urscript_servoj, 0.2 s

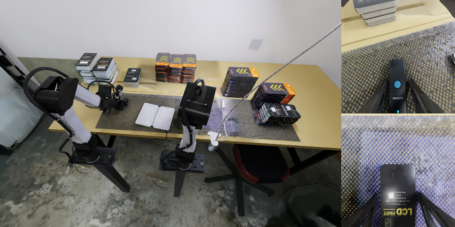R joints -15 90 41 -17 -6 -13, 317 -295 17, 42 0 -91, 0 -100 0, 78. L joints -4 94 30 16 11 11, 364 179 16, 66 -22 -71, -31 -95 0, 47. Camera -277 -185 737, 63 5 -78, 7 -100 0
servoj([-0.2587, 1.5714, 0.7142, -0.3003, -0.0996, -0.2355]) # right
rq_move(38) # right
servoj([-0.0631, 1.6406, 0.5321, 0.2873, 0.1847, 0.1923]) # left
rq_move(125) # left

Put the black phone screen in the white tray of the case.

servoj([-0.2573, 1.5819, 0.7145, -0.3096, -0.1015, -0.2332]) # right
rq_move(74) # right
servoj([-0.0603, 1.6428, 0.5315, 0.2820, 0.1799, 0.1857]) # left
rq_move(159) # left
